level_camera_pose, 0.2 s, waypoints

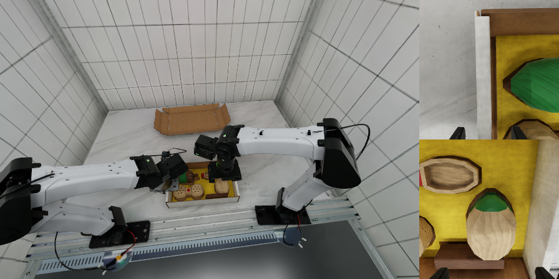R 53 581 301, 1 100 5, 100 -1 8, 69. L -167 620 305, -3 92 40, 100 1 6, 36. Camera 675, 0 75 66, 100 0 0
R513645325501600505600499508069 L458655326497592540600501506036

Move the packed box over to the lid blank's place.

R513642325498600507600501508068 L458655326496592540600501507036
